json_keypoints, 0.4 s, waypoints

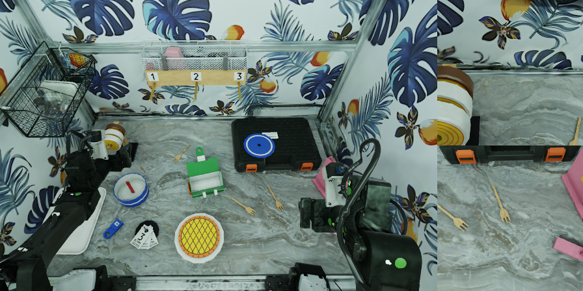R 135 -311 329, 65 0 -76, 0 -100 -1, 94. L 396 291 239, 96 -11 -24, -9 -99 9, 94. Camera -127 -58 898, 63 0 -78, -1 -100 0
{"right": {"points": [57.1, -311.1, 420.0, 135.3, -253.8, 329.3, 135.2, -367.4, 328.6]}, "left": {"points": [280.8, 304.9, 268.1, 391.1, 235.0, 244.1, 401.8, 347.6, 233.7]}}

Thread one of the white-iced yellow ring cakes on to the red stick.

{"right": {"points": [57.1, -311.2, 420.0, 135.4, -254.0, 329.3, 135.1, -367.6, 328.6]}, "left": {"points": [258.5, 360.4, 191.0, 377.8, 302.2, 194.0, 379.0, 415.8, 195.6]}}
